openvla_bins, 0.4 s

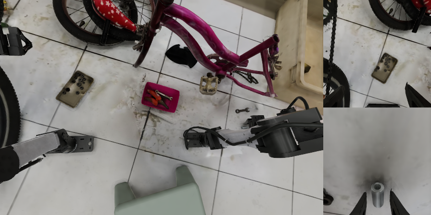R 440 104 763, -14 22 96, 5 97 -22, 33. L -415 -173 398, -14 -28 95, 99 -2 14, 92. Camera 721, 13 -22 -97

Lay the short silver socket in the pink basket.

128 128 128 128 128 128 91 128 128 128 128 128 128 255
